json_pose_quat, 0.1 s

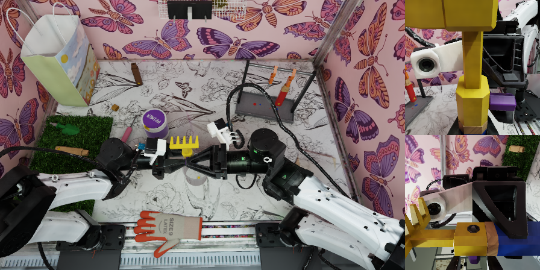R 140 -6 272, 4 99 -12, 10 -13 -99, 25. L 168 1 240, -2 -99 12, -100 1 -10, 20. Camera -93 -21 849, 47 -2 -88, -2 -100 2
{"right": {"position": [0.140, -0.006, 0.272], "rotation": [0.660, -0.750, -0.023, -0.048], "gripper": 0.025}, "left": {"position": [0.168, 0.001, 0.240], "rotation": [0.509, 0.440, -0.495, 0.550], "gripper": 0.020}}

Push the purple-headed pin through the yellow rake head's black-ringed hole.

{"right": {"position": [0.139, -0.011, 0.270], "rotation": [0.658, -0.752, -0.026, -0.039], "gripper": 0.026}, "left": {"gripper": 0.008}}
